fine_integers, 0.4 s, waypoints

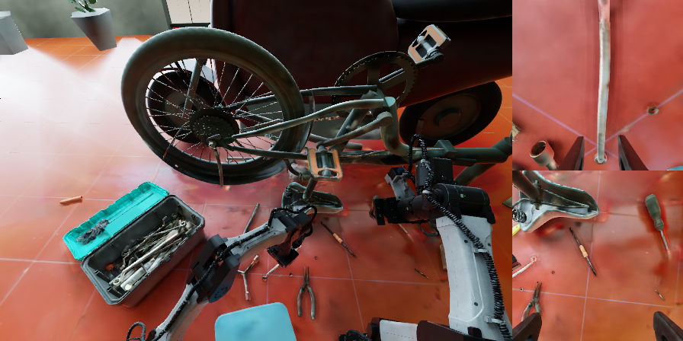R 277 -355 317, 48 0 -88, 2 -100 1, 94. L 264 -53 44, -2 2 -100, -78 -62 0, 29. Camera -79 33 887, 69 -1 -72, -4 -100 -2
27711,-35451,31730,30411,283,7684,9400,26393,-5347,4412,-28212,13574,482,2907

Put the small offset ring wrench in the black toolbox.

27707,-35447,31752,30407,286,7695,9400,26690,-5637,-400,-28156,13851,285,2960
